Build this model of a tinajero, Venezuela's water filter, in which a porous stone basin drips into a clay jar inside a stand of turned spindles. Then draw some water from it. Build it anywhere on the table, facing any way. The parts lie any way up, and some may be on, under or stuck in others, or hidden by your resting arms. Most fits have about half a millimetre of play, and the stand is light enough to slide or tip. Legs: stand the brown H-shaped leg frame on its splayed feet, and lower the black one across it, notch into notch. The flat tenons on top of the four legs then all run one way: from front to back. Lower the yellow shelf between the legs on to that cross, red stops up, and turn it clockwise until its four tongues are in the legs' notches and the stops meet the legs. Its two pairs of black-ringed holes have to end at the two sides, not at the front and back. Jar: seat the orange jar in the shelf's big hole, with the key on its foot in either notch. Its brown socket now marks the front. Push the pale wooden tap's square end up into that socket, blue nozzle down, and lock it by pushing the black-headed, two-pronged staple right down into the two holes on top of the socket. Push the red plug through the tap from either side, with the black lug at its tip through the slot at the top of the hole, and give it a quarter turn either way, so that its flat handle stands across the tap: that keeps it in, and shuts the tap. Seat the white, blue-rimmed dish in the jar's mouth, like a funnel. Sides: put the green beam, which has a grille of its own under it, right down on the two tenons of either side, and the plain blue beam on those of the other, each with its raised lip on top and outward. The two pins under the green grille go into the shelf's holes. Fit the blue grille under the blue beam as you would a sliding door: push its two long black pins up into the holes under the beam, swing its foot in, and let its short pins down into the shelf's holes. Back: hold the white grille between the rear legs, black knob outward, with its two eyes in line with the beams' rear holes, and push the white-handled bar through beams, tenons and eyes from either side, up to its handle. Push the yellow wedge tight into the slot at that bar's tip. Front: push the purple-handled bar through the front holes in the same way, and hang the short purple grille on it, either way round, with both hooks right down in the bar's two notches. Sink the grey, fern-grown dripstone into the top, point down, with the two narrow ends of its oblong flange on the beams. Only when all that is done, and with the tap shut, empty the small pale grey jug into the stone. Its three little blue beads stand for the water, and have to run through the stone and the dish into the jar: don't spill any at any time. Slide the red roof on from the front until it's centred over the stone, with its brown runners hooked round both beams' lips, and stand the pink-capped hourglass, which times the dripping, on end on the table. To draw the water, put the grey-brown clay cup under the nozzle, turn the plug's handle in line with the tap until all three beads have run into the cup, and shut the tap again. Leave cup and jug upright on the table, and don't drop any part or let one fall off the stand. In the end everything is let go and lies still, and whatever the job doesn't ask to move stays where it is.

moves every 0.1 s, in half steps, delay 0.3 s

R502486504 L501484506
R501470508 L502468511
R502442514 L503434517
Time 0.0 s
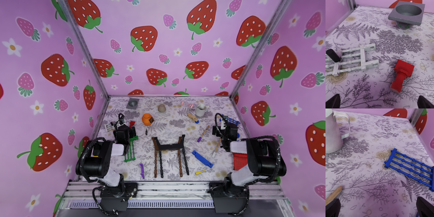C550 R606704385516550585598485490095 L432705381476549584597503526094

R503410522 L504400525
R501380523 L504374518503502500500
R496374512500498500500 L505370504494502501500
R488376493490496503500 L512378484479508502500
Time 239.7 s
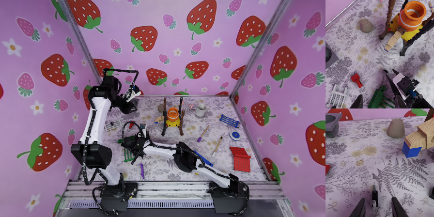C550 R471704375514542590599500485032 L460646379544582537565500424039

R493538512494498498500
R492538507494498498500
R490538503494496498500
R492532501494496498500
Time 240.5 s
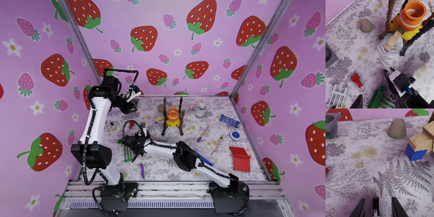C550 R471706378514542590599500485032 L460646379544582537565500424039

R495506504
R496496502
R499492502
R500492500
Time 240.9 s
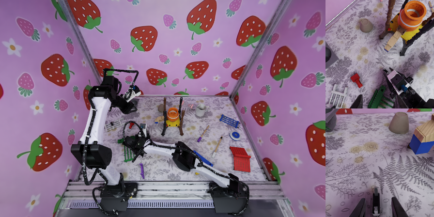C550 R471710378513544589599498486032 L460646379544582537565500424039

R500494500
R500494500
R500494500
R502494501
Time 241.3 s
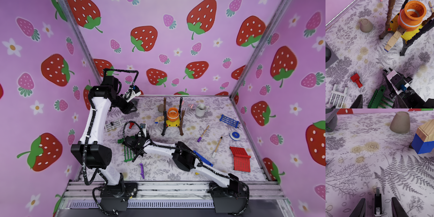C550 R470710378513544589599499486032 L460646379544582537565500424039

R502494501
R500494500
R500494500502500501468
R500494500502500501468
R500496500502500501487
R503496500
R503496500
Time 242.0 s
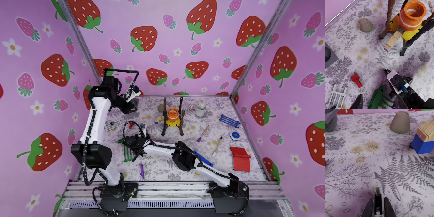C550 R470710378513544589599500486004 L460646379544582537565500424039

R503496500
R503496500
R504496498
R503496500
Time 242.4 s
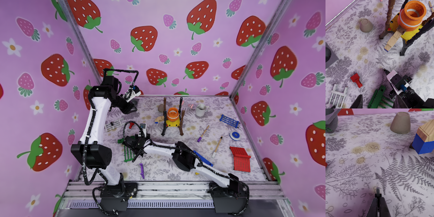C550 R470710378513543589599500486004 L460646379544582537565500424039

R501496498
hold
hold
hold
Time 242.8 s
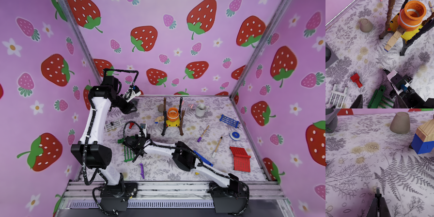C550 R470710378513543589599500486004 L460646379544582537565500424039

hold
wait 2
R497496500
R497496500
R496496502
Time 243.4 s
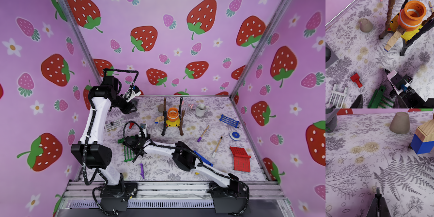C550 R471710378513544589599499486004 L460646379544582537565500424039

R496498502
R496498502
R497482500500500500497
R500466500
R502450501497498500497
R507446500493498500497
